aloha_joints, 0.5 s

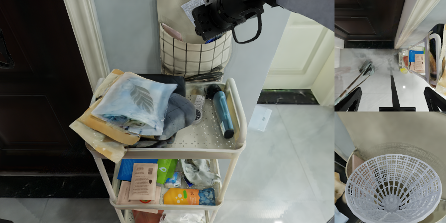R joints 26 100 103 -46 3 -9, 437 -84 202, 67 28 -69, 50 -86 14, 20. L joints 14 76 97 -85 7 11, 269 333 221, 46 -2 -89, 1 -100 2, 95. Camera -83 -7 470, 69 1 -73, 1 -100 0
[0.243, 1.325, 1.696, -1.477, 0.130, 0.190, 1.00, 0.461, 1.744, 1.790, -0.806, 0.054, -0.155, 0.21]

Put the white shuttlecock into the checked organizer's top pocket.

[0.243, 1.325, 1.696, -1.477, 0.130, 0.190, 1.00, 0.452, 1.732, 1.730, -0.725, 0.040, -0.168, 0.20]
